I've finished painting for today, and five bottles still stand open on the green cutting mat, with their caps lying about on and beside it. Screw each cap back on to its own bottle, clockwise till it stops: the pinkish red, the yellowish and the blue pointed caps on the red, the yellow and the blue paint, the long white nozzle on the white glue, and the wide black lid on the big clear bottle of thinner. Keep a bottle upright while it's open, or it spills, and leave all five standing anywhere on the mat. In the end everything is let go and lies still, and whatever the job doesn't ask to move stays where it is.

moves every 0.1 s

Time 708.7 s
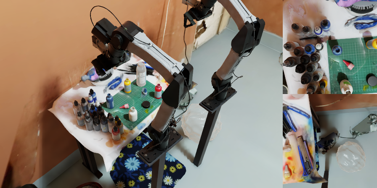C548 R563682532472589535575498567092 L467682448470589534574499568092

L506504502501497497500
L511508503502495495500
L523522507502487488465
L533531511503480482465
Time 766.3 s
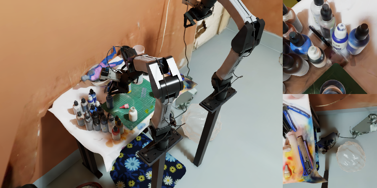C548 R563682532472589534575498566092 L463731460431572493493502600020

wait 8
L499499500503499500490
L499498499505498500490
L500503499504498499490
L501506501504499499490
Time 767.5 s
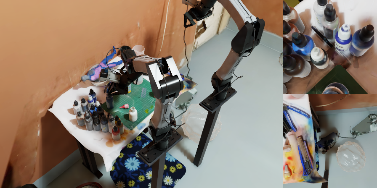C548 R563682532472589534575498566092 L462732459430571493492502600020

L502508502504499499490
L502509501503499499490
L502508501
L502507502
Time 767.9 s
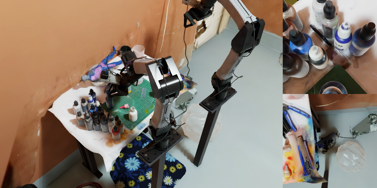C548 R563682532472589534575498566092 L462734459430571494491501600020

L503506502501500498490
L503505503
L503504503
L503503503
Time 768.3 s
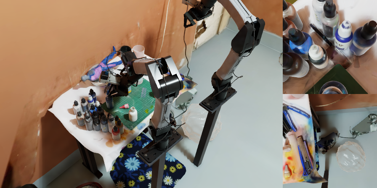C548 R563682532472589534575498566092 L462735459430571493491501600020

L503503503
L503503503
L503503503
L503503503
L503503503
L503502503
L502501503
L502500502
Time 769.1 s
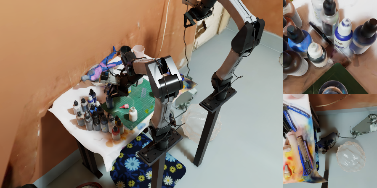C548 R563682532472589534575498566092 L462735459431572494491500600020

L501500502
L501500502
L501500502
L501500502
L501499502
L501499502
L501499502
L501499502
L501499502
hold
L500499501500501500520
L500499501500501500520
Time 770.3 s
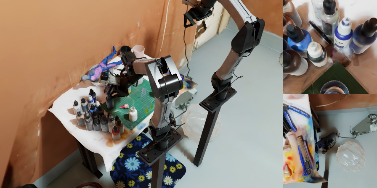C548 R563682532472589534575498566092 L462735459431572494491500600032

L500499501500501500512
hold
hold
hold
